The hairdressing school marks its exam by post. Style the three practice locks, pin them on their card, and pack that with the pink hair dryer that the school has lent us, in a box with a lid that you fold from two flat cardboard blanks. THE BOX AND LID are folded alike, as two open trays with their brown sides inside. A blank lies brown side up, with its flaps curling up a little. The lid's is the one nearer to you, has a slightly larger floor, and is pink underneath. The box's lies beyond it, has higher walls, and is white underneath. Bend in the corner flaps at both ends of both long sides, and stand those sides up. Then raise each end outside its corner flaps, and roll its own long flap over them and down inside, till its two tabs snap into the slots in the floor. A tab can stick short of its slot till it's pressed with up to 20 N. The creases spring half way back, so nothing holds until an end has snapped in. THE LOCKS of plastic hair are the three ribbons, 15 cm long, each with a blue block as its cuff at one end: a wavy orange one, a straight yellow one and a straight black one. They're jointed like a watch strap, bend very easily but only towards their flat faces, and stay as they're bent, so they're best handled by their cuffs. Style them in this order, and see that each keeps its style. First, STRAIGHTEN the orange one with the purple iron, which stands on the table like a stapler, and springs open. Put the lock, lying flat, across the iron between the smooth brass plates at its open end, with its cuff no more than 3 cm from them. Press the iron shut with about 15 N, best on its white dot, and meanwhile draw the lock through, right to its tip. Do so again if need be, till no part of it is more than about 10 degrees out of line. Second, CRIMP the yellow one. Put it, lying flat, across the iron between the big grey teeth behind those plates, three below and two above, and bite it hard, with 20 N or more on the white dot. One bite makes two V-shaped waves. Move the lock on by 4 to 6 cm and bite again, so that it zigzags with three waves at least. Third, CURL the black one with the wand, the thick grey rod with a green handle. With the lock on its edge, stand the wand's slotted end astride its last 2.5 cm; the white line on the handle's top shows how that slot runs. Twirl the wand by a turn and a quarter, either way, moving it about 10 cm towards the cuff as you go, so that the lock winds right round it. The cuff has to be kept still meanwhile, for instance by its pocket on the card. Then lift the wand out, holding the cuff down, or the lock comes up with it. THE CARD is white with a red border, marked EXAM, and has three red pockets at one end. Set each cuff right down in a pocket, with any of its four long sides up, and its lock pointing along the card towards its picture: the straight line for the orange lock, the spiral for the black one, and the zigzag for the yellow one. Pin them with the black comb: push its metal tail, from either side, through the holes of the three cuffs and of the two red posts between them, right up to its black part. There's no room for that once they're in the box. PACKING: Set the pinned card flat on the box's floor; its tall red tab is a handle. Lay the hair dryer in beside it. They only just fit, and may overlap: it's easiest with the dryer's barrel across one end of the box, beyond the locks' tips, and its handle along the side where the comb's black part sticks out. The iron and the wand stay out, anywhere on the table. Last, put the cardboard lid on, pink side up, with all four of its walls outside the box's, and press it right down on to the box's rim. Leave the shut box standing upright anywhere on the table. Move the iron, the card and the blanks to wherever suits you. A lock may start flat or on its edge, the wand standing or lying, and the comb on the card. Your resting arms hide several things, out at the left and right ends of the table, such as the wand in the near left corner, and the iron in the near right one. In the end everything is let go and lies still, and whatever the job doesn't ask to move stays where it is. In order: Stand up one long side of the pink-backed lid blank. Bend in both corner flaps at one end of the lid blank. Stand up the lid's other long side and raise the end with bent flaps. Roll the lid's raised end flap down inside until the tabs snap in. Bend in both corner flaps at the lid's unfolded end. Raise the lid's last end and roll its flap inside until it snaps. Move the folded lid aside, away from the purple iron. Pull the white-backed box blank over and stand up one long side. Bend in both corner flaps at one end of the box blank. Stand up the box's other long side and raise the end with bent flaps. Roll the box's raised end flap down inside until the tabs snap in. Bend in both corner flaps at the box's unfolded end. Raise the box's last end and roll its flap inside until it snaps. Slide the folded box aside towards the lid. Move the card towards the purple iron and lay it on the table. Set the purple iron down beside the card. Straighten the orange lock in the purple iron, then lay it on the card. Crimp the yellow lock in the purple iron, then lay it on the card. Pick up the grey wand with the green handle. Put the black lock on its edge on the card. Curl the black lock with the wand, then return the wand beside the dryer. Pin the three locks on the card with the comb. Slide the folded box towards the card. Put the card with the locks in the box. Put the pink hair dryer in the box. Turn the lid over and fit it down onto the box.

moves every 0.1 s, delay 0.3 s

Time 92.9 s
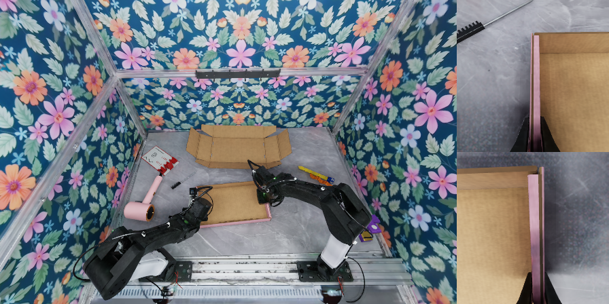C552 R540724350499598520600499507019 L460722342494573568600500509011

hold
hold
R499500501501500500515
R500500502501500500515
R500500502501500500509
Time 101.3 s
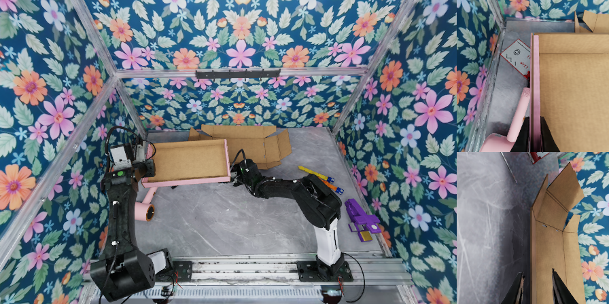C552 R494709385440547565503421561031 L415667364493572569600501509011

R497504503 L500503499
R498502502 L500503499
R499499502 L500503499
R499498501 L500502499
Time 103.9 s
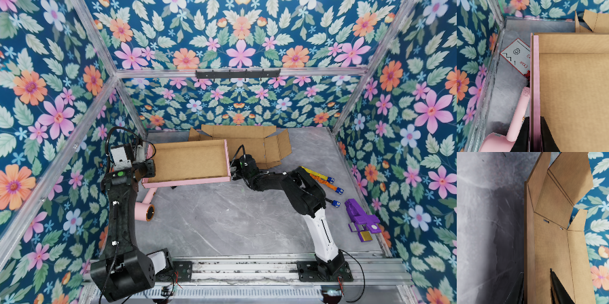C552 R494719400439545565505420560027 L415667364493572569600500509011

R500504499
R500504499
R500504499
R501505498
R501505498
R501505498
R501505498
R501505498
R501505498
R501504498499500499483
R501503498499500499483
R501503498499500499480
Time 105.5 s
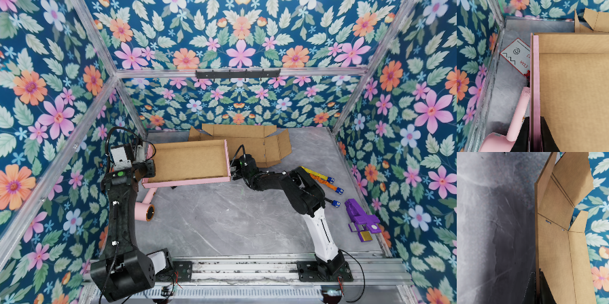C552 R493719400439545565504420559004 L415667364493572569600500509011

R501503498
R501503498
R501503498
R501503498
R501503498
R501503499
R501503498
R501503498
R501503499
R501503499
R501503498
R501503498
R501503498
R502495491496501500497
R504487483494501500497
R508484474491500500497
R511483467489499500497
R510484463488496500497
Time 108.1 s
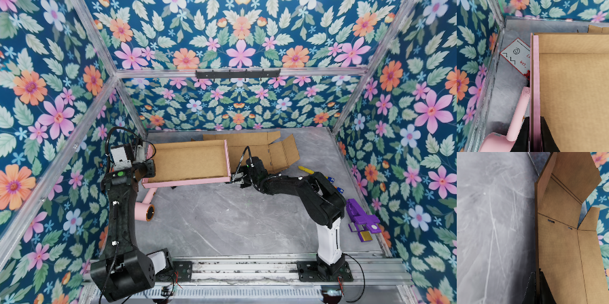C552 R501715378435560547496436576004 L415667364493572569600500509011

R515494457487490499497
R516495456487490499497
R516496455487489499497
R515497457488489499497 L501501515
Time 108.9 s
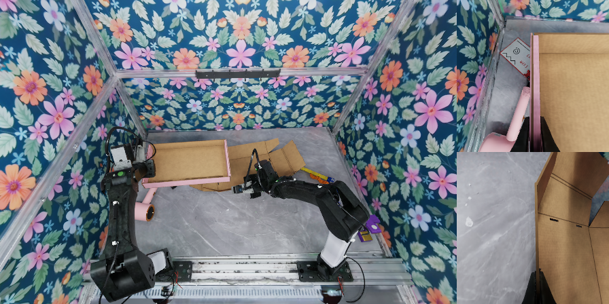C552 R509712358431568522482454587004 L415670367495574567600499508011

R513498466491491498497 L500490547505501502490
R514498465490490497497 L500491549505500502490
R515498463490490497497 L500493550504500502490
R514498465490491497497 L500494548504500502490
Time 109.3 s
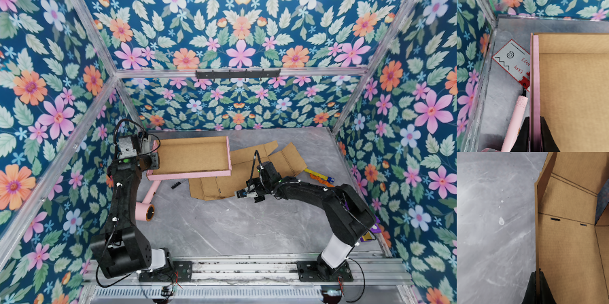C552 R511712352431571513476460588004 L416671378497575566600499506011

R515497464490491497497 L501495549504500502490
R515497463490491497497 L502497549503501502490
R515498464490491497497 L502496546503501502490
R516498463489491497497 L502497548503501501490
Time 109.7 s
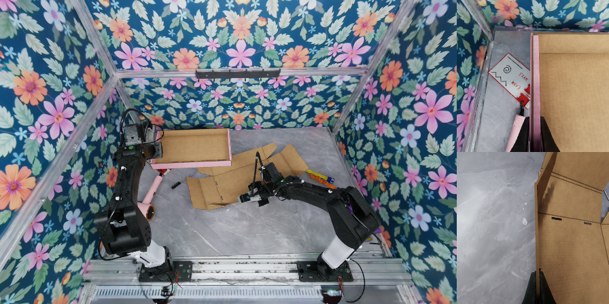C552 R514712344433574502467468589004 L417671392498574567600499504011

R516499461489490496497 L503500547
R516498463489491497497 L503500544
R516497461489491496497 L508506543501500501490
R517497459488490495497 L512510542499501501490
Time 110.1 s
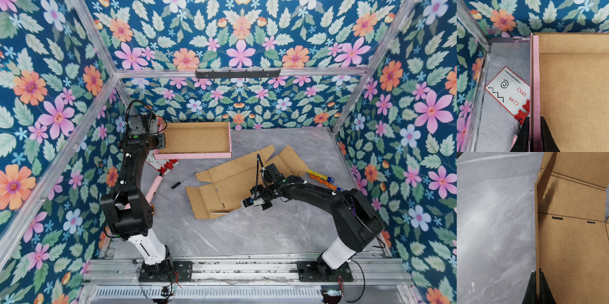C552 R517712337435575493461474588004 L417671404499572569600500502011

R515497463490491496497 L510510534
R516497462489491495497 L516515530
R517496459489490494497 L522521526
R515496463490491495497 L519517522
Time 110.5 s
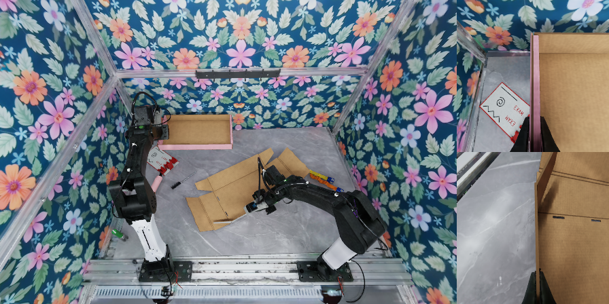C552 R520712330438577482453482587004 L420672418500571570600500500011

R515496462490491495497 L525521521
R515495461489491495497 L527523519
R514495462490491495497 L525521519502498501490
R512495469491493496497 L529525520
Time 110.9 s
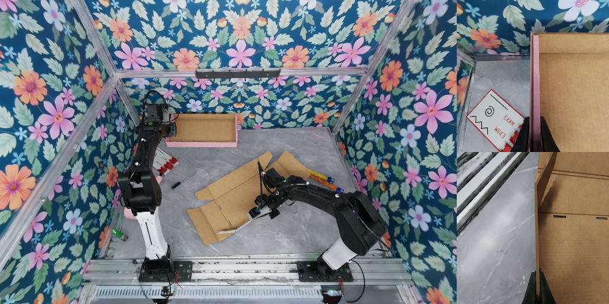C552 R524712322444578472446491583004 L428678422501574568600500499011

R510495477493496497497 L531531519
R508495482495497498497 L528532518
R506495485496498498497 L530535518
R506496486496498498497 L531535519501497500490
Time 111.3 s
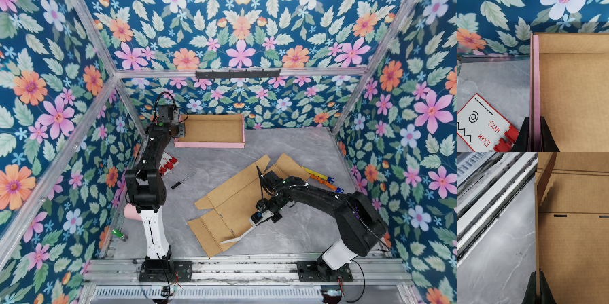C552 R525712317447578465441496581004 L438682426502573569600500498011

R506496486496499498497 L528531518501497500490
R506496486496499498497 L530532518501497501490
R506496487496499498497 L531532518501497501490
R506496487496499498497 L529527518502497501490
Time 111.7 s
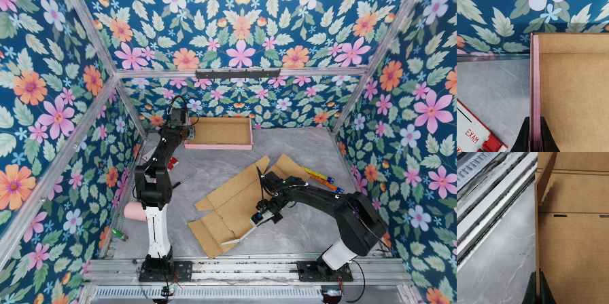C552 R525712317448578465441496580004 L447690429502573568600499498011

R506495487496499498497 L531524520503497501490
R506496486496499498497 L533521521505497501490
R506496487496499498497 L530517521505497500490
R506496487496499498497 L527522520505497500490
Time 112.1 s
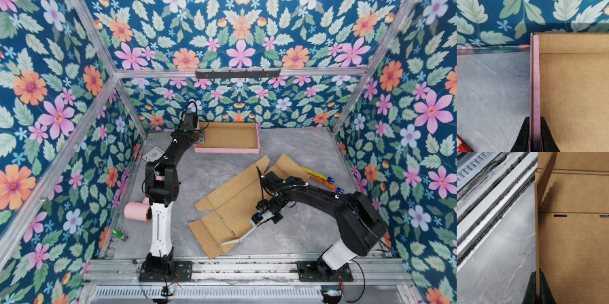C552 R525712317448578465441496580004 L456700431502575566600500497011

R506496487496499498497 L522524520504497500490
R506496486496499498497 L515520518504496501490
R506496487496499498497 L509520517503497501490
R505496488497499499497 L505517515504497501490
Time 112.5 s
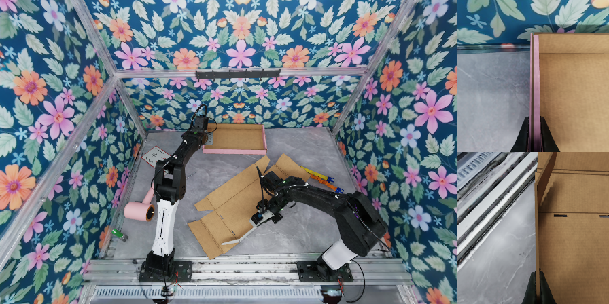C552 R525712317448578465441497580004 L466708435502574567600499498011

R504497489497499499497 L504516515504498501490
R504498490497499499497 L503512513504498501490
R504498490497499499497 L503512512503498501490
R504498490497499499497 L503511512503498501490
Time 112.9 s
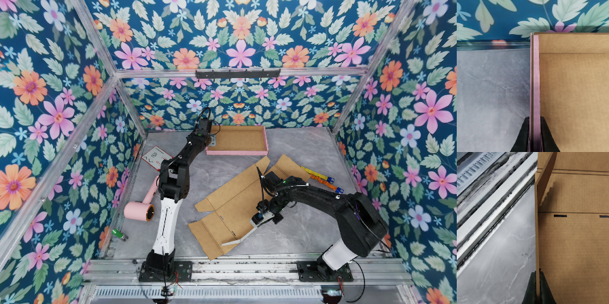C552 R526711316448577464441497580004 L467713437501574567600499499011

R504498490497499499497 L503511513504498501490
R504498490497499499497 L502512512504498501490
R504498490497499499497 L502514511503498501490
R504498491 L502514511503498501490
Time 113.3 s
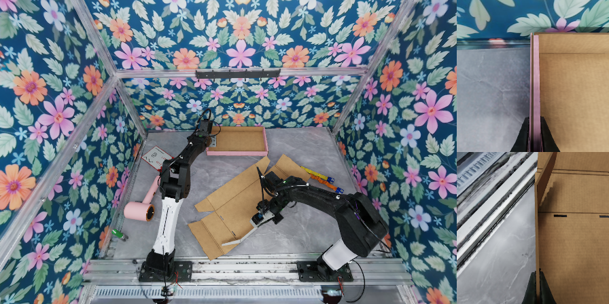C552 R526711316448577464441498580004 L468715438501574567600499499011

R503499493 L501513510502498501490
R501499497 L501509509503498501490
L501505509503498501490
L501503509503498501490
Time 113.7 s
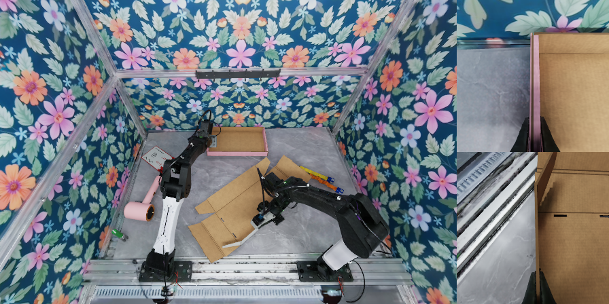C552 R527711314449577462440500580004 L468718438501574567600499499011

L501504508503498501490
L501504508503498501490
L501506507502498501490
L501506507502498501490
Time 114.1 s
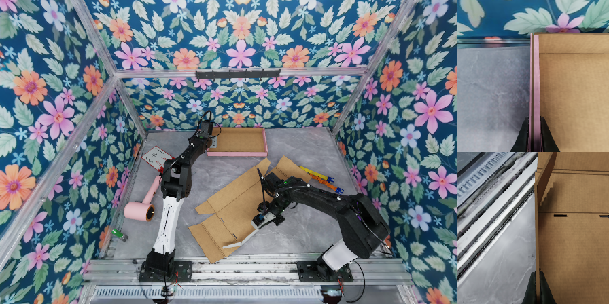C552 R527711314449577462440500580004 L468717439502574568600499499011

L501506507502498501490
L501506507502498501490
L501506507502498501490
L501506505
L501504503
L502500502
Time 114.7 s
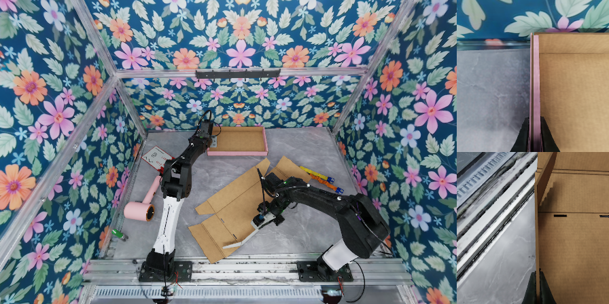C552 R527711314449577461440500580004 L468718440501573568600499500011

L502497502
L503497501
L503498501
L503498501
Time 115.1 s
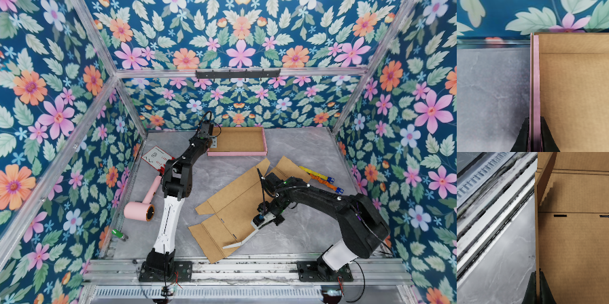C552 R527711314449577461440500580004 L467719440499573569600500501011

L503498501
L503498501
L503498501
L503498501
L503498501
R500504500 L503502501
R500508500 L503506501
R500511501 L502509501
R499511503 L501512500
R498511504 L500514498
R498512504 L500513497
R498513504 L499512496
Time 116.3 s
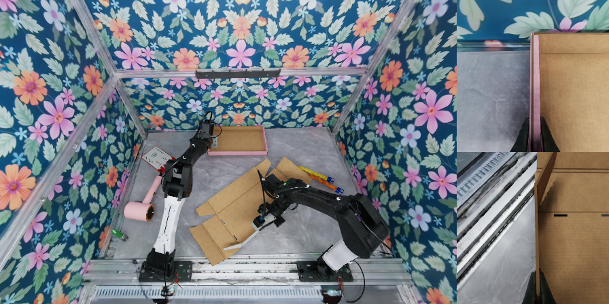C552 R527712313449577461440501580004 L468719441500571570600500500011

R498514504 L499512496
R498511504 L499512495
R498509504 L499512495
R498509505 L499512495
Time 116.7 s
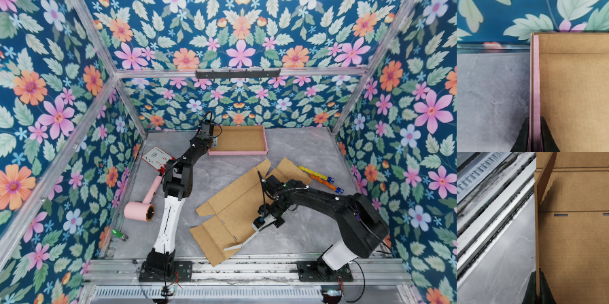C552 R527714312449576461440500580004 L468720442500571571600499500011

R498509505 L499512495
R499508505 L499512495
R499508505 L499512495
R499508505 L499512495
R499508505 L499509496
R499508505 L500506497
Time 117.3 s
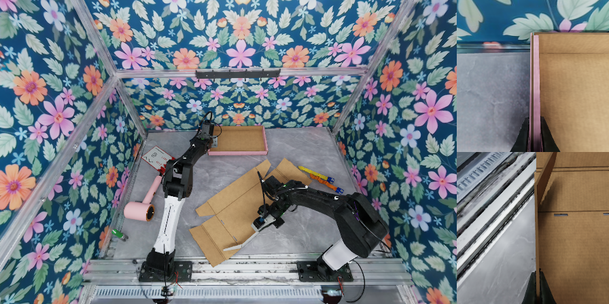C552 R527714312448576461440500580004 L468720442500571571600499501011

R499508505 L500505498
R499508505 L500505498
R499508505 L500505498
R499508505 L500504498
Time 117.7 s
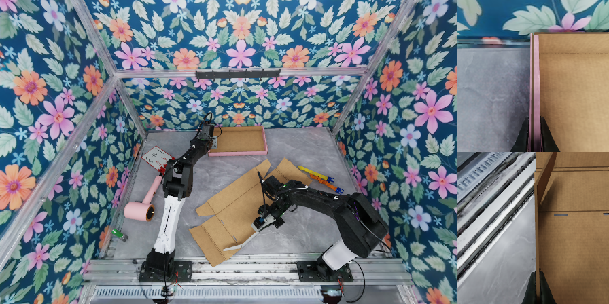C552 R527714312448576461440500580004 L468722441500571570600499501011

R499508505 L500504498
R499508505 L500504498
R499508505 L500504498
R499508505 L500503498
R499508505 L500504498
R499508505 L500504498
R499508505 L500504498499501502514
R499508505 L500504498499501502506
R499508505 L499504498
R499508505 L499504498
R499508505 L499504498
R499508505 L499503498
R499508505 L499503498
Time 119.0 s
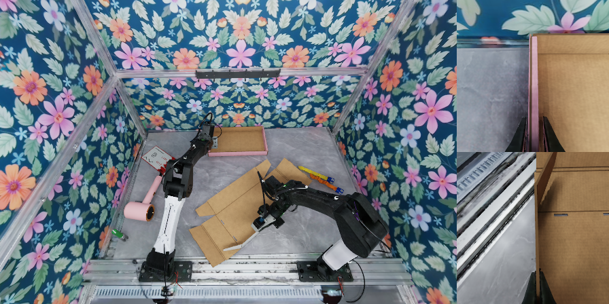C552 R527714312448576461440500580004 L468722441500571570600499501017

R499508505 L499503498499501501515
R499508505 L499503498499501502515
R499508505 L499503498499501502509
R499508505 L499503498
R499508505 L499502498
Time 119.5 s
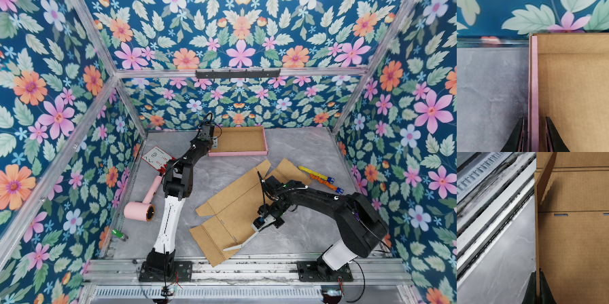C552 R527714312448576461440500580004 L468722441500571570600499501031

R499508505 L499502498
R499508505 L499494490
R499508505 L499486482
R499508505 L499474477
R499508505 L499465474
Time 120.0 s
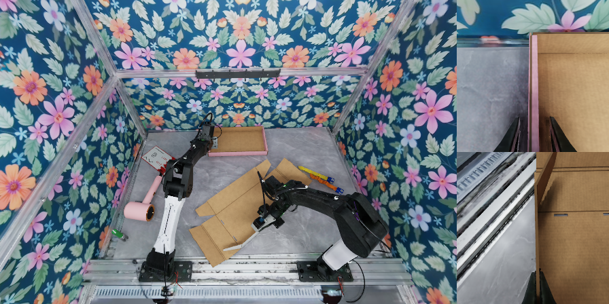C552 R527714312448576461440500580004 L468722441500571570600499501031

R499508505 L499447483
R499508505 L498430491
R499508505 L499422490502500500500
R499508505 L500420486
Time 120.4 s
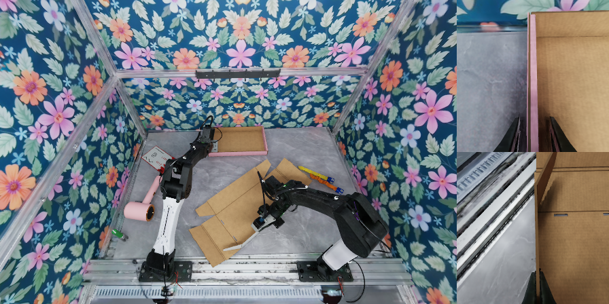C552 R527714312448576461440500580004 L469720434500575567600500500031

R499508505 L504434471500500499483
R499508505 L507449459498500498483
R499508505 L508464453496500498490
R499508505 L507475450494500498492
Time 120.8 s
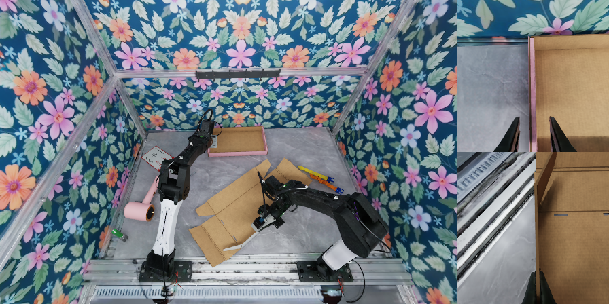C552 R527714312448576461440500580004 L469707432500574567600500500024

R499508505 L506479451495500498492
R499508505 L506478450495500498500
R499508505 L503477463498499498500
R499508505 L505474465499499497495
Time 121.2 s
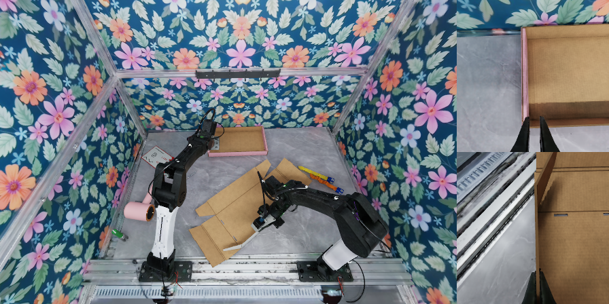C552 R527714312448576461440500580004 L473702418502578563600499498005

R499508505 L505475462498499497495
R499508505 L505478453496499498500
R499508505 L503477464
R499508505 L503478463498499498500
